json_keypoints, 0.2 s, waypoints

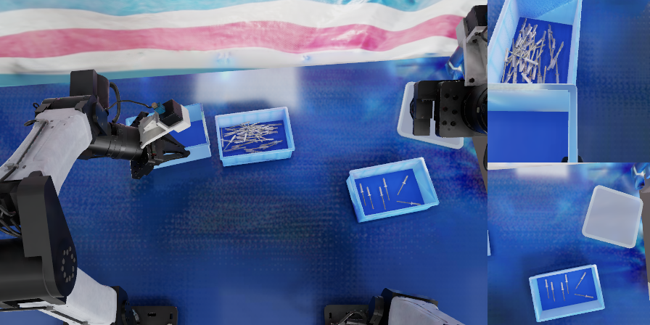R 277 -272 312, 47 -1 -88, 1 -100 1, 95. L 298 122 101, 8 -78 -62, -97 -20 13, 3. Camera 1 1 851, 35 1 -94, 0 -100 -1
{"right": {"points": [219.6, -271.0, 417.9, 276.2, -214.7, 311.5, 276.8, -329.3, 313.0]}, "left": {"points": [288.3, 215.0, 176.0, 286.5, 119.2, 102.9, 308.8, 123.9, 99.8]}}

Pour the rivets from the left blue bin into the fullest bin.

{"left": {"points": [285.7, 216.9, 136.5, 286.2, 124.1, 59.7, 306.0, 126.8, 59.1]}}
